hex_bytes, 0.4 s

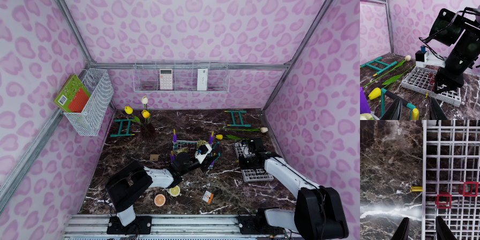R 341 822 359, -2 94 34, 100 0 6, 31. L 156 693 354, 90 2 43, 43 0 -90, 33. Camera 886, -1 77 63, 100 1 0

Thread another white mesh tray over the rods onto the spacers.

7D68078F88187EE7FEADB7CD8057118037CC7DEA32
